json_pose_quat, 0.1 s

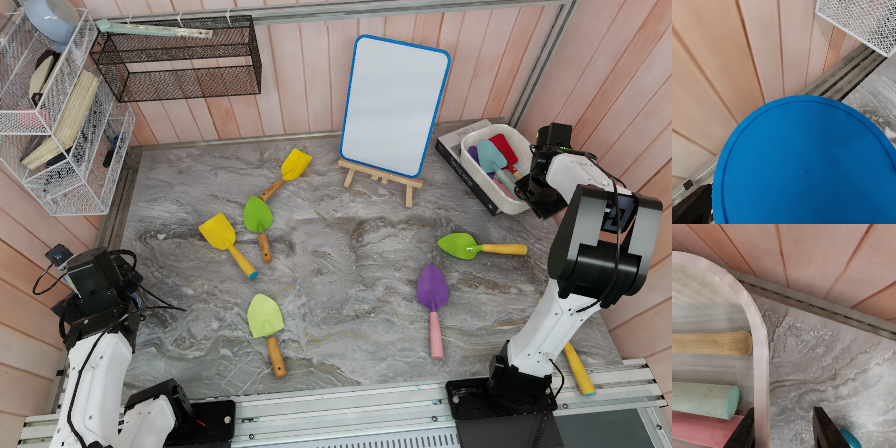R 386 -495 93, 24 -38 -89, -93 -36 -9, 31. L 240 462 153, 54 64 -54, 75 -66 -4, 90. Camera -116 1 846, 55 -2 -84, -8 -100 -2
{"right": {"position": [0.386, -0.495, 0.093], "rotation": [0.090, 0.798, -0.557, 0.213], "gripper": 0.031}, "left": {"position": [0.240, 0.462, 0.153], "rotation": [0.212, -0.803, -0.354, -0.429], "gripper": 0.090}}

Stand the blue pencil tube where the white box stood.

{"right": {"position": [0.373, -0.480, 0.148], "rotation": [0.079, 0.795, -0.555, 0.233], "gripper": 0.032}, "left": {"position": [0.259, 0.467, 0.155], "rotation": [0.195, -0.798, -0.341, -0.457], "gripper": 0.091}}
